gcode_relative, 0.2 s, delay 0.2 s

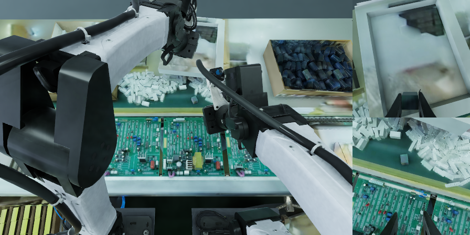R 289 -104 82, 51 16 -85, 28 -96 -2, 30. L 484 -23 135, 56 -23 -80, -37 -93 1, 19. Camera 51 -4 556, 43 0 -90, 0 -100 0

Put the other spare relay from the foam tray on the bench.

T1 G91 G1 X-25.9 Y-3.9 Z-5.5 A-0.6 B3.4 C-2.2 S28.2
T2 G91 G1 X-23.6 Y6.8 Z-1.0 A0.2 B1.0 C-1.2 S0.0
